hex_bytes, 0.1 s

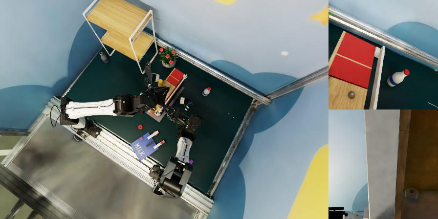R 9 806 183, -80 4 59, 4 100 -2, 16. L 12 714 258, 65 40 65, 74 -53 -41, 14. Camera 1007, 1 98 21, 100 -1 0

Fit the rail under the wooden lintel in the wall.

8027FA807800800800AF1800800800800800800D9F
